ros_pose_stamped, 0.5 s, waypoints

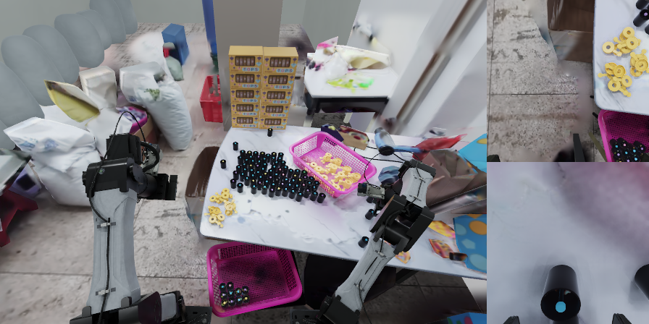R 384 -499 68, 7 14 -99, 93 -37 1, 62. L 276 276 318, 50 1 -87, 0 -100 0, 92. Camera -96 19 846, 68 2 -74, 3 -100 0
right_pose: {position: {x: 0.3840, y: -0.4990, z: 0.0676}, orientation: {x: -0.825, y: -0.560, z: -0.069, w: 0.041}}
right_gripper: {position: 0.0617}
left_pose: {position: {x: 0.2757, y: 0.2762, z: 0.3175}, orientation: {x: -0.966, y: 0.000, z: -0.258, w: 0.003}}
left_gripper: {position: 0.0922}

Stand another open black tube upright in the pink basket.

right_pose: {position: {x: 0.3784, y: -0.5057, z: 0.0677}, orientation: {x: -0.826, y: -0.558, z: -0.059, w: 0.042}}
right_gripper: {position: 0.0625}
left_pose: {position: {x: 0.2759, y: 0.2762, z: 0.3177}, orientation: {x: -0.966, y: -0.001, z: -0.259, w: 0.002}}
